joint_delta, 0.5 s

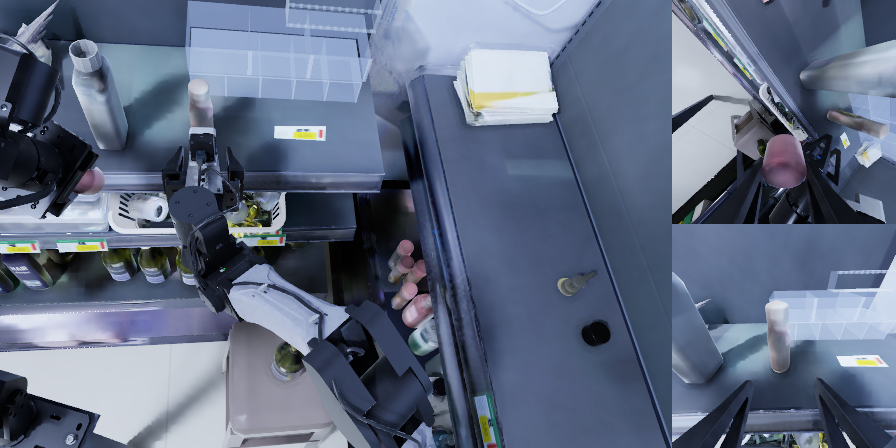R joints 59 139 99 31 37 5, 423 192 148, 93 35 -14, 35 -94 0, 67. L joints 0 71 71 -63 2 -75, 289 310 215, 44 -2 -90, 87 -25 43, 41. Camera 4 0 828, 48 -4 -88, 25 -95 18

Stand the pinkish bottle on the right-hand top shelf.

R503527503523511503501 L506506503482498485459
